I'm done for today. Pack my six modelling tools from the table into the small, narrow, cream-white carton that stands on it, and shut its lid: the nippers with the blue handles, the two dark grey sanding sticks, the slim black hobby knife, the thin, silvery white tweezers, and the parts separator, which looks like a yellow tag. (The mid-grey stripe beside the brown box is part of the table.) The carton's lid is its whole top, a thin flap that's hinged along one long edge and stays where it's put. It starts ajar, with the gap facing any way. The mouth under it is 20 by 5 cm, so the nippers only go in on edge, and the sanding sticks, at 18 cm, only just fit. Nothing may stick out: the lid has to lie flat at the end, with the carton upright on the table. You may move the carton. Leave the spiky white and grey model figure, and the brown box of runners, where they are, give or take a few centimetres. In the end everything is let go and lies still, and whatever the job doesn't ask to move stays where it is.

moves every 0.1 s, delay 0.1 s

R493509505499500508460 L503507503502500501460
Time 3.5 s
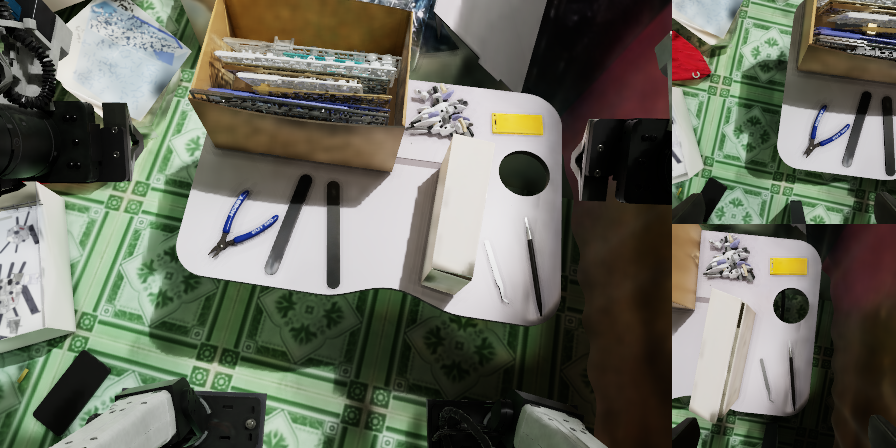C571 R568610302507586550600496494094 L437610306506588547600494498094

R485518511499500516460 L506515507504499501460
R475542516493499528470 L519537504504502501473
R469560520489499538491 L529548501505504501493
R465572521485499544495 L536556500507506501500
R461573520486499547500 L537557504509506501500
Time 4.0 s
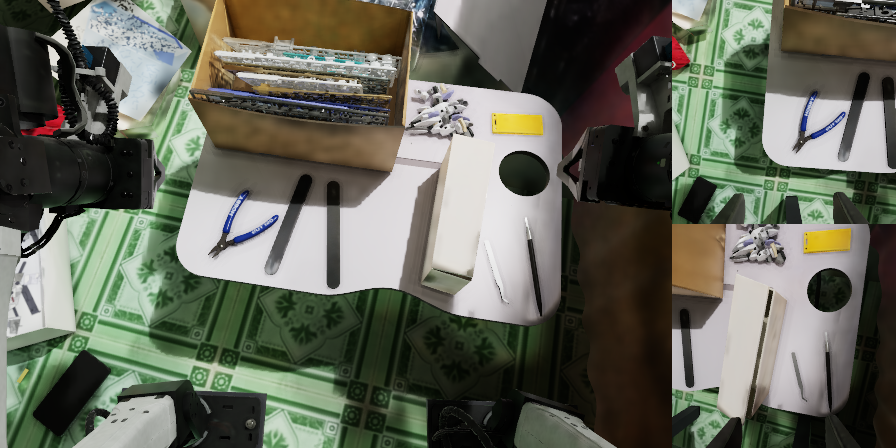C571 R562624304484590540598520493047 L445627303509591541599493492049

R460563518488499545500 L537558507510505501500
R462554515490499543500 L538558509511505500500
R471537509492501533500 L538557510511505499500
R480525501492502524500 L539556510512505498500
R488509499496502515500 L536548511512505498500
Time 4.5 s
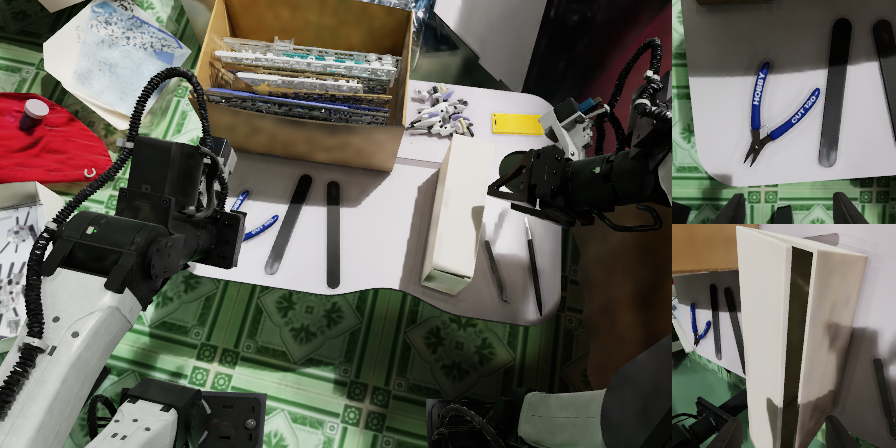C571 R550651308443579521578560484047 L461658297514592537597495477048

R492501499498502510500 L535543512512505497500
R494499498499501507500 L525531510509504498500
R495499497498501506500 L518522506506503498500
R496500496497501506500 L510507508505501498500
R496500495497501505500 L505500509505500499500
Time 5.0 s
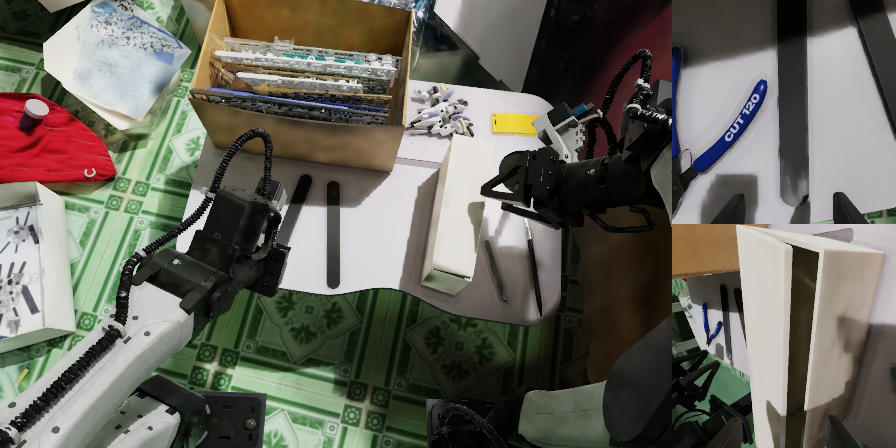C571 R549652309439576522574565484047 L471676295518591538594495467048

R496500495497501505500 L502498507504499499500
R497500495497501503500 L501499505503499499500
R498500496497500502500 L501499504
R498500496 L500500503
R499500497 L500500502
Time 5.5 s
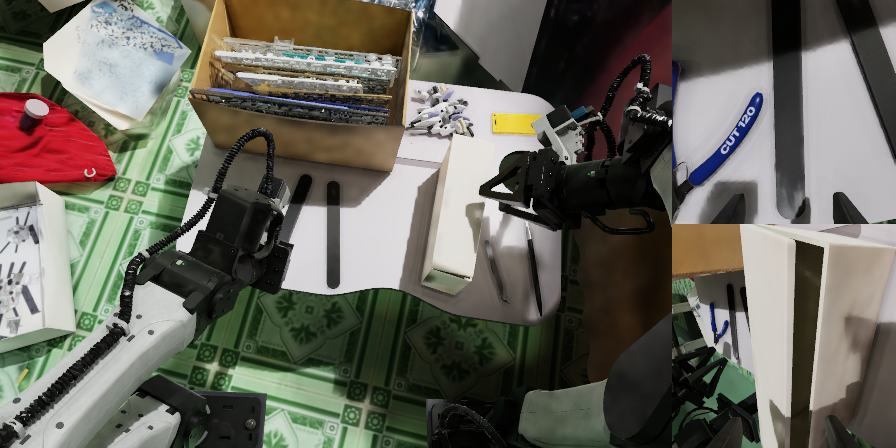C571 R548652309436574521572567482047 L472675296520589540594495466048

R500499498
hold
hold
hold
hold
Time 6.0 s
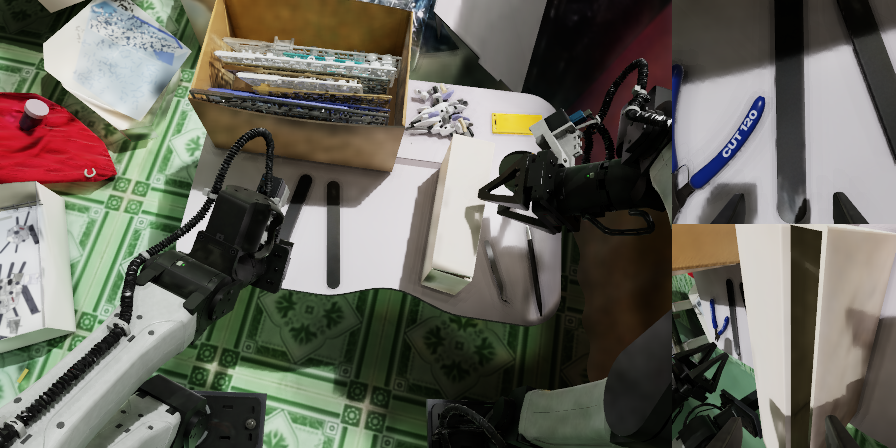C571 R548652308435574520571568481047 L472676297519589542594495467048

hold
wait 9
R499501502501501500500
R497501505
R492502506
R487502508
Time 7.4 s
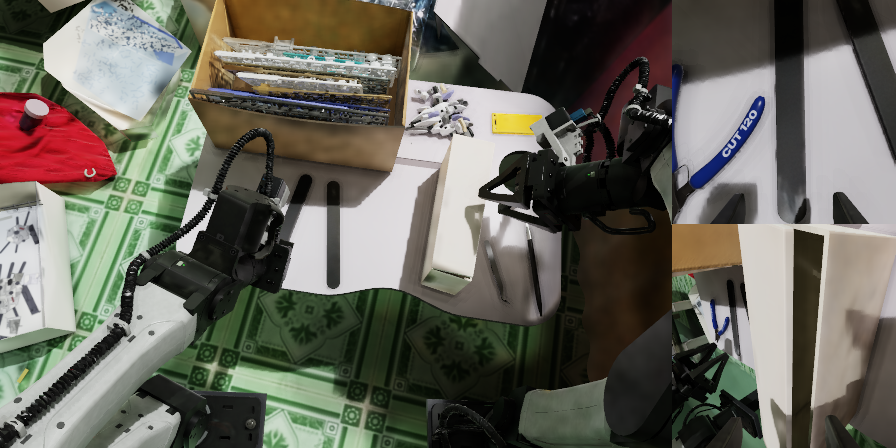C571 R548652308435574520571568481047 L472676297519589542594495467048

R485502507499502499500
R482501504498502498500
R483497500496502495500
R485493497495502492500
R484486499496502487500
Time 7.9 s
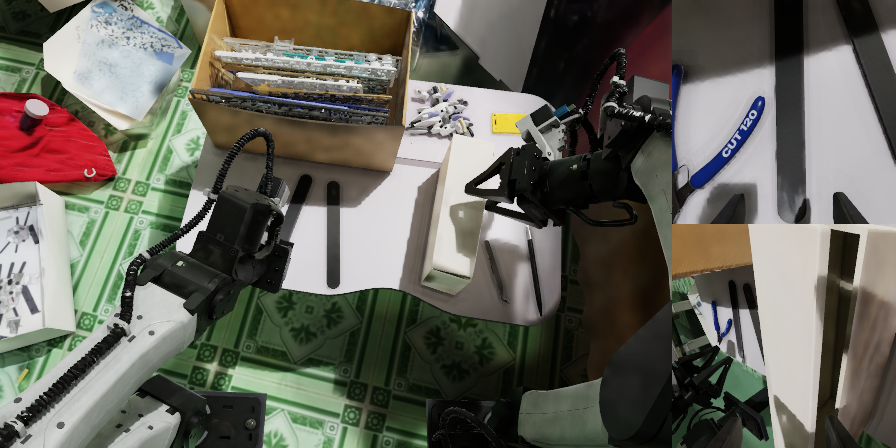C571 R543652309436575517572566478047 L472676297519589542594495467048

R483478503497502484500
R478475506498503481500 L501501503502498500500
R475478507498504480500 L502503505504497499500
R474486507498505480500 L502509504504497499500
R476491508499506481500 L502514504503497498500
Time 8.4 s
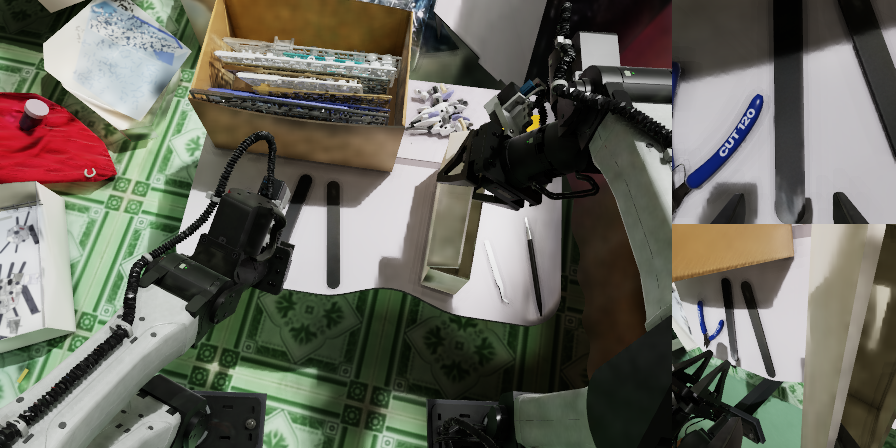C571 R533647312450586512583551479047 L472677296519589542594495468048

R481495507500506484500 L502515504502498499500
R484499506500505488500 L503514504502500499500
R490502503499504492500 L503510505
R494502502499502496500 L502508504502500499500
R497501498498501497500 L501507503500500500500
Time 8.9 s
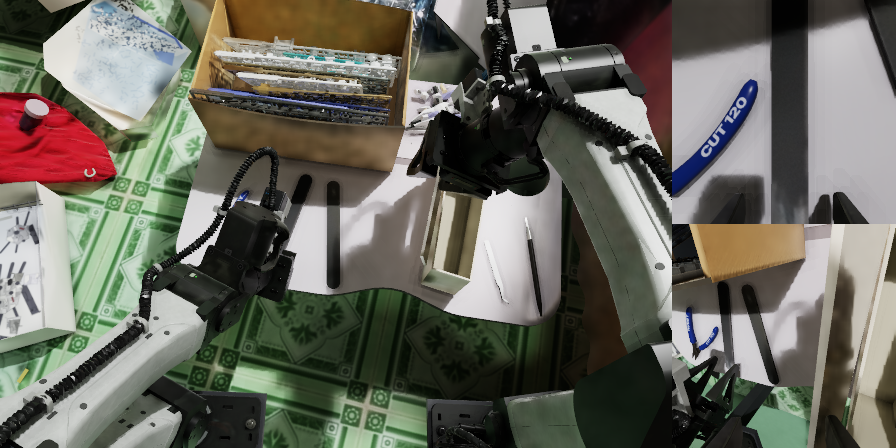C571 R525645313463592512590539478047 L472683295519589542595495468048

R499500495498499498500 L500507501
R503490494 L500505500
R507481494 L500503501
R509476500502500499500 L500502501
R510477504503501499500 L500502500
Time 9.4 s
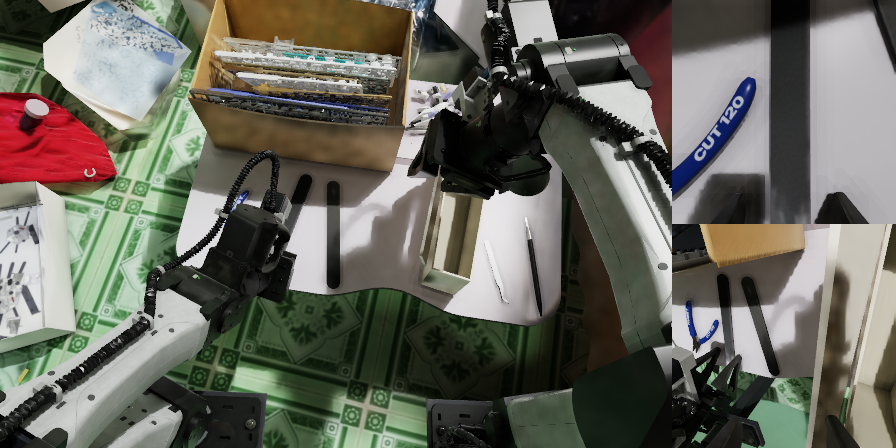C571 R526640312463592510590538479047 L472685295519589543595495468048

R508486503502502499500 L500502500
R504494501 L500502500
L500502500
L500502500
L500502499
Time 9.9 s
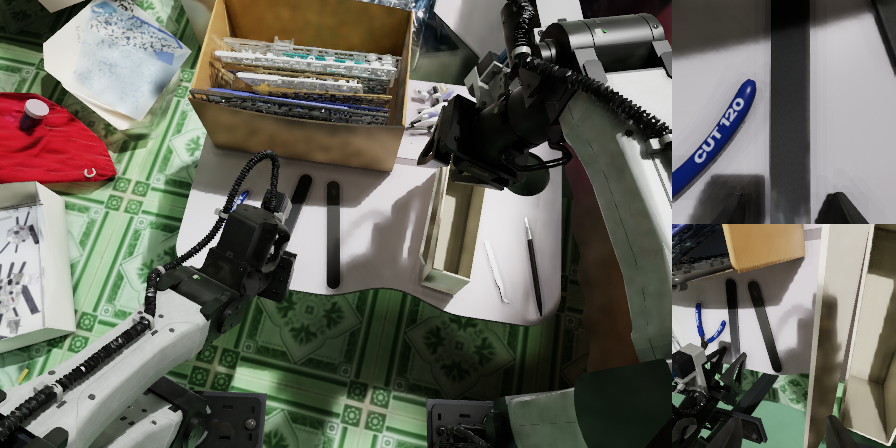C571 R527636313463592512590538478047 L472685296519588543595495469048

L499502499
L499502498
L499502498
L499502498
L499502498
L499502498
R500500501501500499488 L499502498498500501464
R500500501501500499488 L499502498498500501464
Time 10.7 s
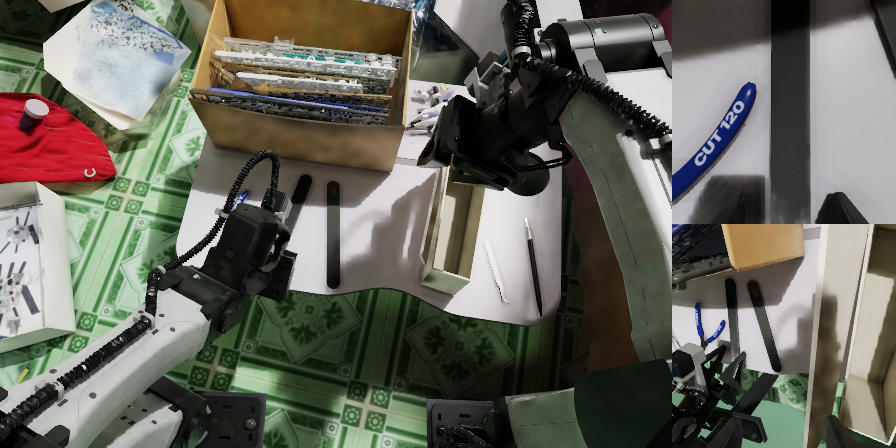C571 R528636313464592511590538478044 L472685296518588544595496469040

R500500501500500499494 L499502497498500500480
L500502497498500500492
L500502497498500500492
L500502496498501500492
R509502502506498498500 L496498494496499502490
R520504503512495495500 L492495491495497503490
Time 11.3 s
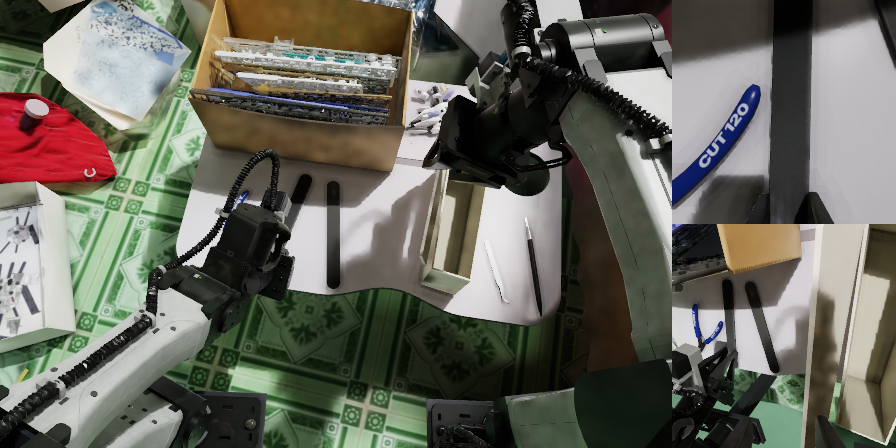C571 R528637313465593512590537478035 L472685296518588544595496469020

R538513490517493491500 L495479485500497503490
R554516480522493488500 L498463480505498502490
R561522472525492485500 L508445473514501498490
R560527473526490483500 L515435471522502495490
R555536476524489481500 L522428475520501494490
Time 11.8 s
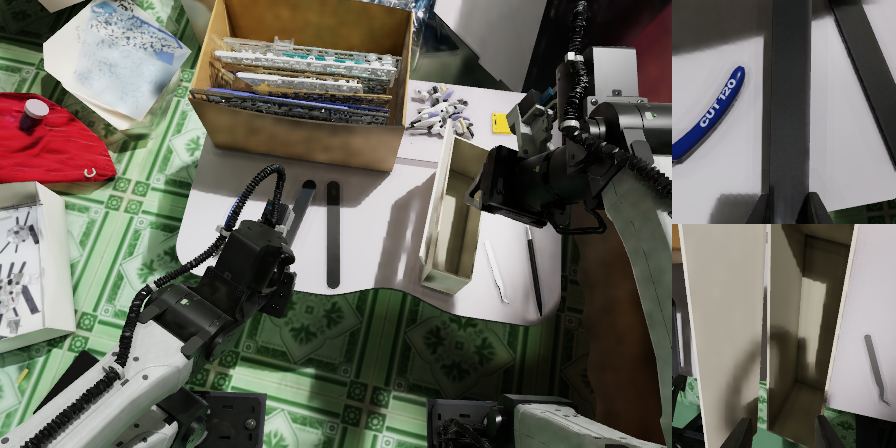C571 R544646303474594524594530485035 L475675289521585549593497464020

R553542479522488479500 L524427481515498495490
R551544483520488478500 L532425497508493497490
R550544485518489476500 L540425505504491498490
R545539491516489477500 L548436509499490500490
R540534494514489478500 L553445509496491501490
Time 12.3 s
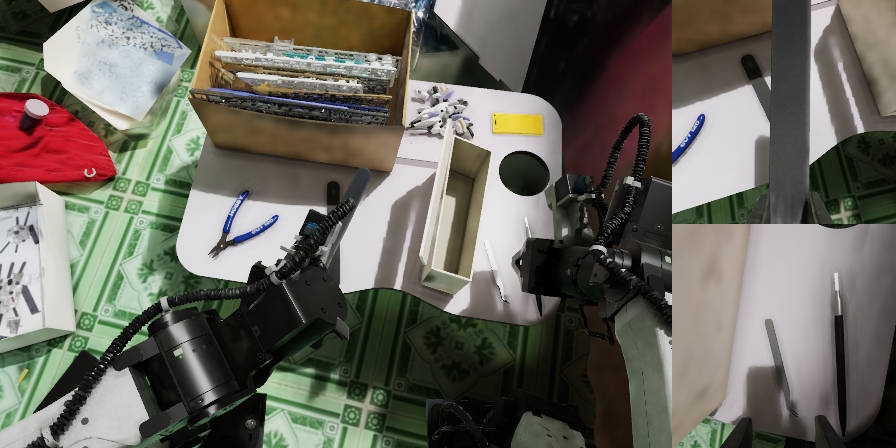C571 R563666289491592538599512494035 L493649282530577556590497457020

R528522498510492485500 L555457505493491501490
R518515499507495491500 L555462503492491501490
R510504503506497494500 L551474500490491502490
R506501504505497496500 L546483497488490502490
R503499504504498497500 L539498497487489503490
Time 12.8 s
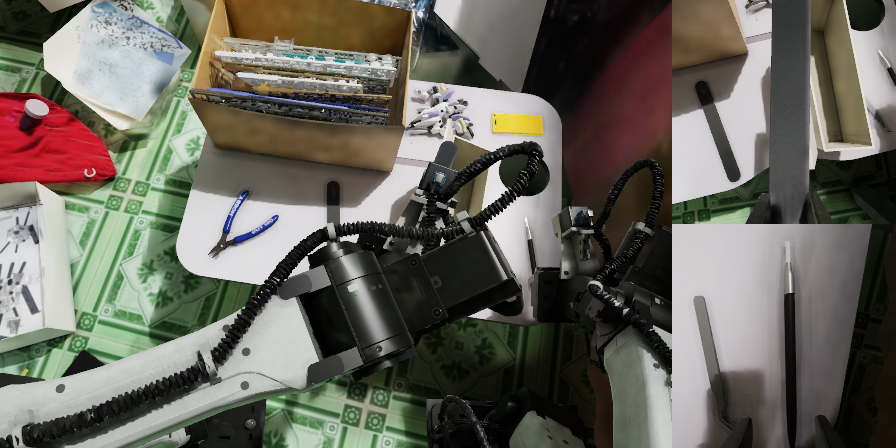C571 R571676285500591542600500499035 L521637284523584549593496463020

R503499503504498497500 L536508497485489503490
R502499502503499498500 L530519502488491502490
R502500502503499498500 L527525507490493501490
R502499501503499498500 L517524509493495501490
L514520511495496501490
